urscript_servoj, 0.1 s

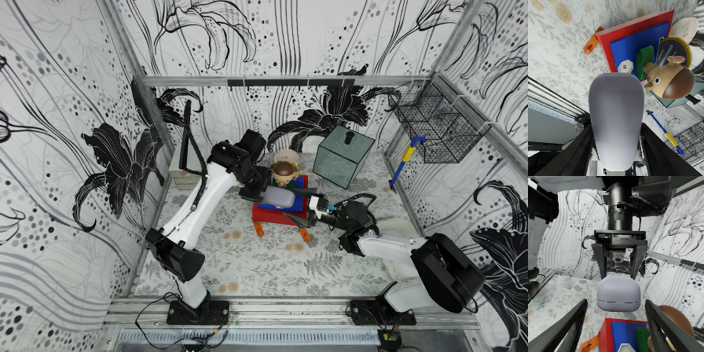R joints 35 84 32 66 -38 -11, 259 0 286, 27 94 20, 88 -32 34, 79. L joints -30 98 115 -86 16 -99, 289 82 297, 18 -39 -90, 88 -34 33, 56. Camera -137 80 901, 63 1 -77, 0 -100 -1
servoj([0.6162, 1.4609, 0.5511, 1.1596, -0.6680, -0.1854]) # right
rq_move(42) # right
servoj([-0.5253, 1.7190, 2.0146, -1.4959, 0.2870, -1.7326]) # left
rq_move(106) # left

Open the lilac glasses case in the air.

servoj([0.6344, 1.4847, 0.5730, 1.1389, -0.6244, -0.1900]) # right
rq_move(40) # right
rq_move(148) # left
